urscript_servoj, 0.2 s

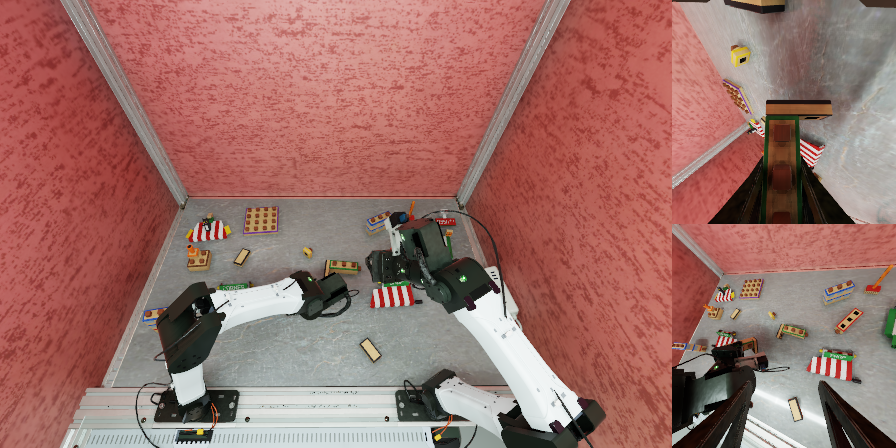R joints 29 63 77 -58 -1 19, 257 -155 293, 61 37 -70, 27 -93 -25, 68. L joints -58 107 75 -59 -47 25, 283 85 101, 62 39 -68, -75 4 -66, 31. Camera -122 -36 893, 63 -1 -77, -1 -100 1
servoj([0.5083, 1.1022, 1.3414, -1.0150, -0.0199, 0.3402]) # right
rq_move(67) # right
servoj([-1.0127, 1.8697, 1.3161, -1.0231, -0.8204, 0.4449]) # left
rq_move(169) # left

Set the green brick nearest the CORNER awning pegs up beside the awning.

rq_move(65) # right
servoj([-0.9888, 1.8832, 1.3591, -1.0516, -0.7973, 0.1753]) # left
rq_move(206) # left
